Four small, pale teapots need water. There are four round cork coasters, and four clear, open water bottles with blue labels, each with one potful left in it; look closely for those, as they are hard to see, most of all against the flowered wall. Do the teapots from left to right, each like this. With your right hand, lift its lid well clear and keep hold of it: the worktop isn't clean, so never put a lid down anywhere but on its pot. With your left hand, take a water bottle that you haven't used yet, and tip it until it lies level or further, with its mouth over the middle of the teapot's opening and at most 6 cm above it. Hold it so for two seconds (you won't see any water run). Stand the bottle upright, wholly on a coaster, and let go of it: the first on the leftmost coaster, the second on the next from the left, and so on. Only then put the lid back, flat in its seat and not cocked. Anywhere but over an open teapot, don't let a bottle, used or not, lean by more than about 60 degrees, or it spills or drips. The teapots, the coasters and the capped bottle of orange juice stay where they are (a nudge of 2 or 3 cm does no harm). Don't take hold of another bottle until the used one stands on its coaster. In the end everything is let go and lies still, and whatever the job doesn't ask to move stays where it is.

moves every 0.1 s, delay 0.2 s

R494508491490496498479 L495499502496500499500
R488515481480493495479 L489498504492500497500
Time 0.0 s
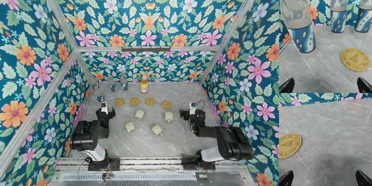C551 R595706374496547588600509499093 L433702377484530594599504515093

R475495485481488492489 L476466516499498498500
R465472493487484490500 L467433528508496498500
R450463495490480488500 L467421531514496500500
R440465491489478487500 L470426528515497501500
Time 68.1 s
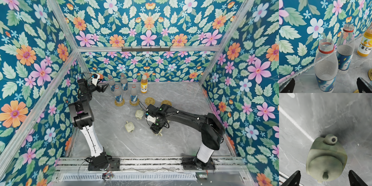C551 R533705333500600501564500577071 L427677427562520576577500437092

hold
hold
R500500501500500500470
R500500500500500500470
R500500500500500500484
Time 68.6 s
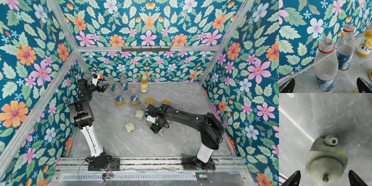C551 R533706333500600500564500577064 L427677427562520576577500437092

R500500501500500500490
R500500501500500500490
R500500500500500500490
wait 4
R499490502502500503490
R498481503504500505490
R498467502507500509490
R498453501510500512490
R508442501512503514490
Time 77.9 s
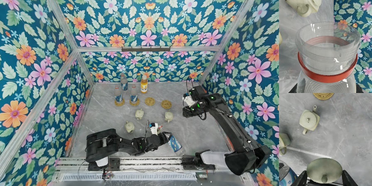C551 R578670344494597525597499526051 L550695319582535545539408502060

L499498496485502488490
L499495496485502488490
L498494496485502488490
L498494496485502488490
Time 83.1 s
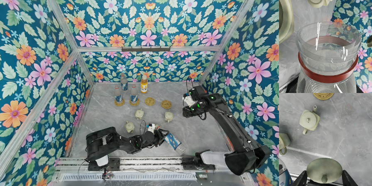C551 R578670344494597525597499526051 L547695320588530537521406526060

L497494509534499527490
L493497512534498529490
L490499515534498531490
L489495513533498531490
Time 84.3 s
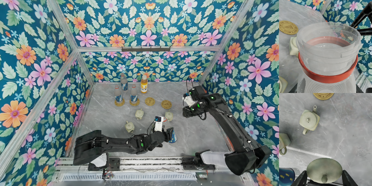C551 R578670344494597525597499526051 L547674328569531566569445453060

L482475579520490515490
L483489581519490516490
L486497582518491515490
L487504581517491515490
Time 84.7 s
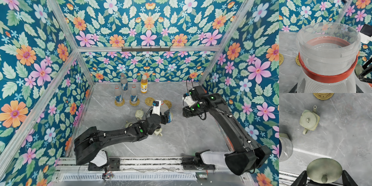C551 R578670344494597525597499526051 L540661353556521580580461454060

L487505581516492513490
L487510580515492512490
L486515579514492512490
L488525571511493511490
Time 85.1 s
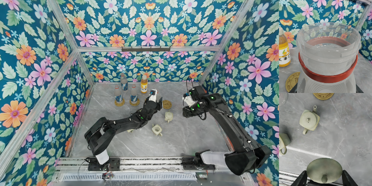C551 R578670344494597525597499526051 L531666384541517590591482462060

L490531564508493510490
L496532547504496508490
L500531534502498507490
L503518519502500504490
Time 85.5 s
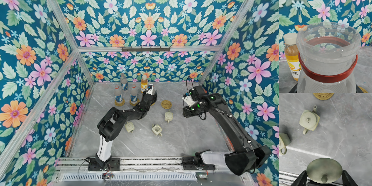C551 R578670344494597525597499526051 L525677403530515594595494470060

L505506511
L505498507
L505496507
L504498506
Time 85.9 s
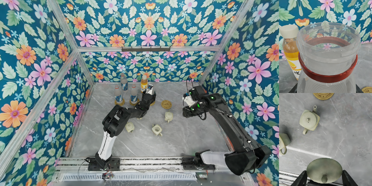C551 R578670344494597525597499526051 L525684408529517594596499471060

L504499506
L503501505
L501504503
L500504502
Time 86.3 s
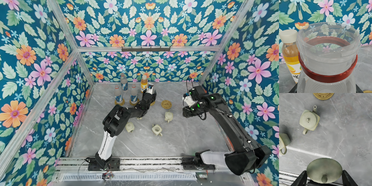C551 R578670344494597525597499526051 L526682409529515595596499471060

L499502501
hold
hold
hold
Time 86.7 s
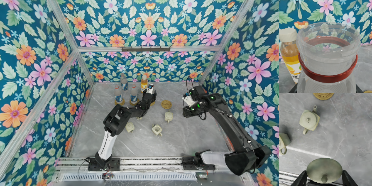C551 R578670344494597525597499526051 L526683409529515594596499471060

hold
L500504500499500500490
L501509500498500501490
L501513501
L501517501497499502490
L501517500497499502490
L500514500497500501490
L501510499
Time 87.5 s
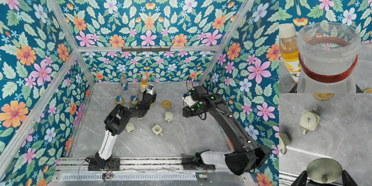C551 R578670344494597525597499526051 L526686410529517594596500471060

L501509499498500501490
L500508499
L500506499
L500504499
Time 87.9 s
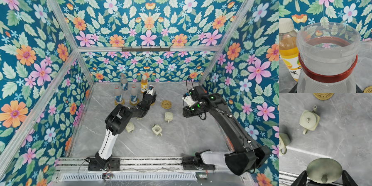C551 R578670344494597525597499526051 L526689410529518594596500471060

L500504499
L500504499
L500504499
L500504499
L500504499
L500504499
L501504499
L501504499
L500504499
L499504500
L499504499
L500504499
L500504499
L500503500
L499503500
L499504500
L500503499
L500503499
L500503499
L499503500
L499503500
L499503500
L500503499499500500533
L500503499499500500533
L500501500500500500522
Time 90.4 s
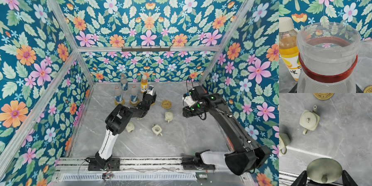C551 R578670344494597525597499526051 L526689410529519594596500471065

L500495500
L500492500
L500492500
L494487486502499499500
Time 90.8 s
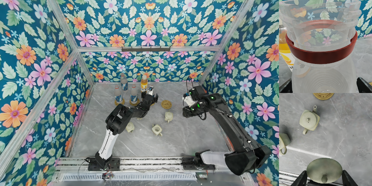C551 R578670344494597525597499526051 L526692410528522593596501471092

L488482470
L485478452500502501500
L490464441501506500500
L487450447502511499500
L480451455500514500500
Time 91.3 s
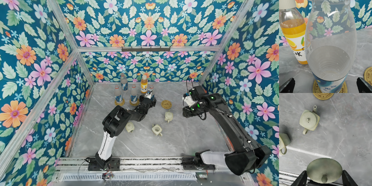C551 R578670344494597525597499526051 L521695400528528592595503469092

R485504496497494498490 L469455471499516501500
R470509493494489496490 L462459481498517502500
R448515488491480494490 L457463492498517502500
R436519486489476493490 L458465496498519502500
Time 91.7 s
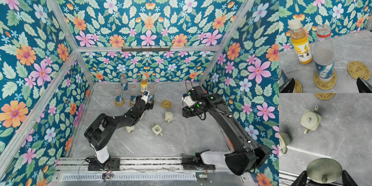C551 R576671344493597524595499530051 L514677387540524588591501458092

R429520485489473493490 L460469502498521502500
R428521485490473493490 L461470507498522501500
R433522488493477494490 L464467513499523500500
R438523490495480495490 L465463514501524498500
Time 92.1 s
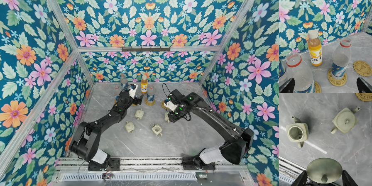C551 R553677339493599511582499558051 L496667391549525583586499449092

R459524491495486495490 L464468519501525498500
R476526491495491495490 L462480524499525498500
R491518494496495496490 L457489531498524497500
R498510497498497497490 L454491534499522496500
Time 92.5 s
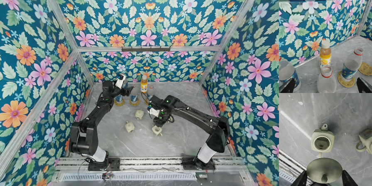C551 R534686334498600503567499575051 L478654401561522576578498437092

R502506498498498497490 L460494530500521496500
R503506497498498497490 L468496523501520496500
R504506496498498497490 L477501517501520496500
R504506496498499497490 L480503516502519496500
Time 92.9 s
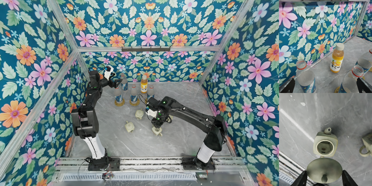C551 R532688334498600503566499576051 L459653417572519567569495427092

R504506496498499497490 L482508515503518496500
R503504497498499497490 L482513515504517496500
R502503498 L485521516505516497500
R502501498 L488525517507516498500
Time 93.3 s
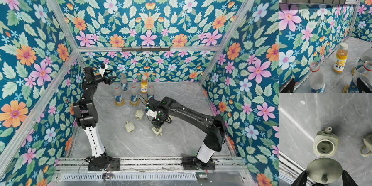C551 R532689334499600502565499576051 L450655427582514556557496418092

L496531517508514499500
R501498499 L502534517508512500500
R501498500 L513533510505510499500
L521531505502509499500
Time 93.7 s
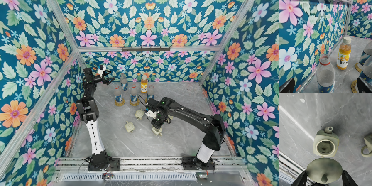C551 R532690334500600501564499577051 L445666435588509547547499412092

R499498500 L519516499501507499500
R499498501 L517506497501506499500
R499498501 L511501496500505499500
R499498501 L505501497499504499500
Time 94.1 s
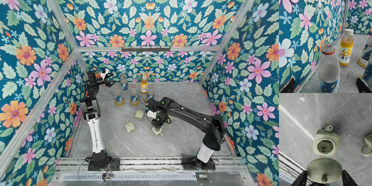C551 R532690333501600500564499577051 L448675438590508543543501410092

R499498501 L504503497498503499500
R499498501 L503503497498503499500
R499498501 L503502498
R499498501 L503502498
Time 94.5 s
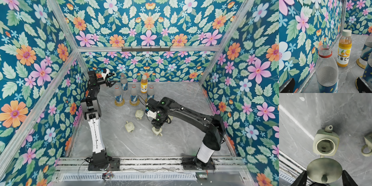C551 R532690333501600500564499577051 L449675437591507541541502409092

R499498501 L502501499
hold
hold
hold
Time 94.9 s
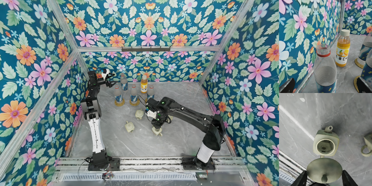C551 R532689334500600501564499577051 L450675437592507539539500408092

hold
hold
hold
hold
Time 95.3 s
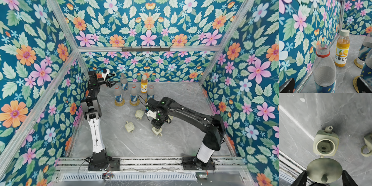C551 R532689334500600501564499577051 L450675437592507539539500408092

hold
R500509501503500504490
R500518502506500507490
R501528501506500507490
R499531503506500507490
R495530506503500504490
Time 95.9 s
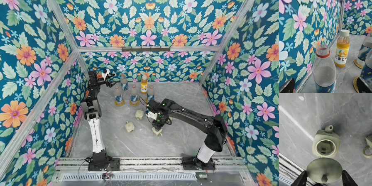C551 R534693332499600501564499577051 L450675437592507539539500408092

R495529506500500501490
R495523505499500499490
R499524502497500497490
R502521500497500496490
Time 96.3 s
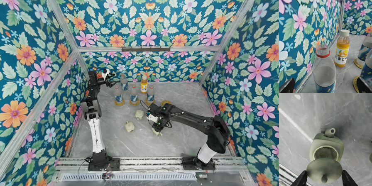C551 R533700333497600503564499577051 L450675437592507539539500408092

R503517499497500497490
R503513499
R503511499
R503510499
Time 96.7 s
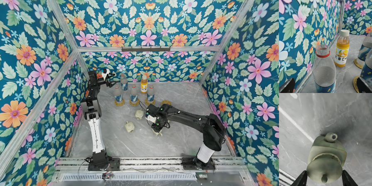C551 R533704333499600502564499577051 L450675437592507539539500408092

R503510499
R503510499
R503509499
R503507499
R501503500
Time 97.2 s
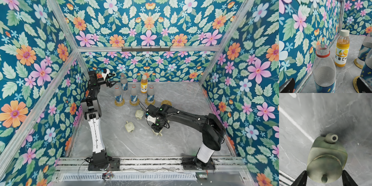C551 R533705333500600501564499577051 L450675437592507539539500408092

hold
hold
hold
R501501500500500500521
R501501500500500500522
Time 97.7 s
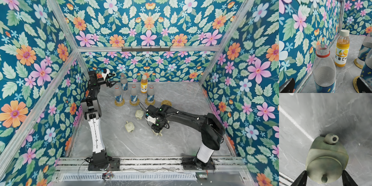C551 R533706333500600500564499577051 L450675437592507539539500408092

R501500500500500500515
hold
hold
hold
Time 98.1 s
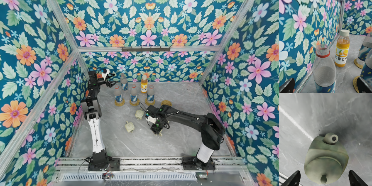C551 R534706333501600500564499577072 L450675437592507539539500408092

R498484501504499504500
R497470502507498508500
R503460509510498510500
R509455516511498511500
R523462529510501508500
R533470539508504505500
R541477548506507502500
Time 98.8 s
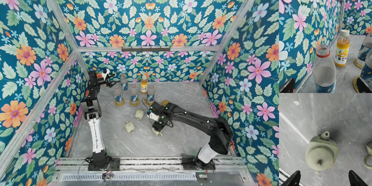C551 R535697336492599509564499577072 L450675437592507539539500408092

R544478553506509502500
R539483549505508501500
R533491542503507500500
R522504529499504498500
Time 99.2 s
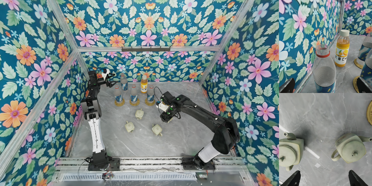C551 R550692352491598515573496568072 L450675437592507539539500408092

R515511522497503498500
R506506513
R501499508
R497493505
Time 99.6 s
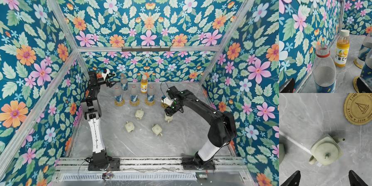C551 R559694361495599513578496563072 L450675437592507539539500408092

R496491505
R496491505
R496491505
R497493504
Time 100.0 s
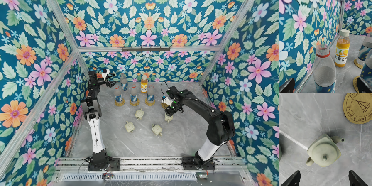C551 R560695362496599512578496563072 L450675437592507539539500408092

R498496501
hold
hold
hold
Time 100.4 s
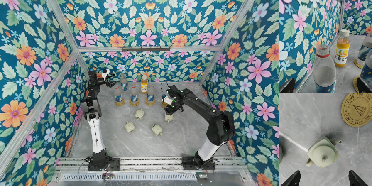C551 R559694363495599514578495563072 L450675437592507539539500408092

hold
R500506500498500499500
R500514500495500498500
R500522500493500497500
R501530498490500496500
R501530497491500496500
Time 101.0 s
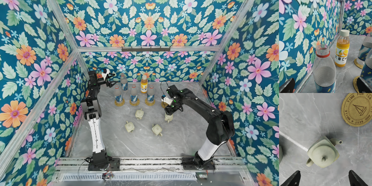C551 R559695363495599513578496563072 L450675437592507539539500408092

R501526496492500497500
R501519497494500498500
R501515497495500498500
R501511498496500499500
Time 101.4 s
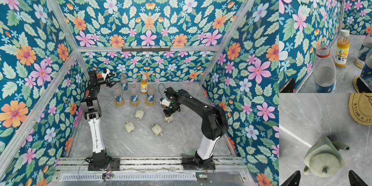C551 R559703363499600503578498563072 L450675437592507539539500408092

R501508498
R500505499
R500504500
R501504500
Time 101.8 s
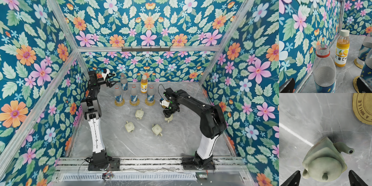C551 R559705362500600502577499563072 L450675437592507539539500408092

R501505499
R501505499
R501504499
R501502499
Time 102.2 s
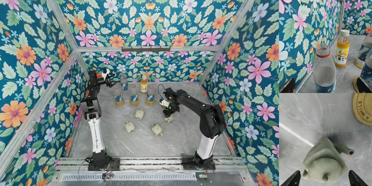C551 R559705363500600501577499563072 L450675437592507539539500408092

hold
hold
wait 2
R501501499500500500469
R501501499500500500469
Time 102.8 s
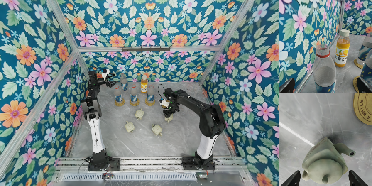C551 R559706363500600501577500563072 L450675437592507539539500408092

R501501499500500500484
R501501498500500499490
R501501498500500499490
R501501498500500499491
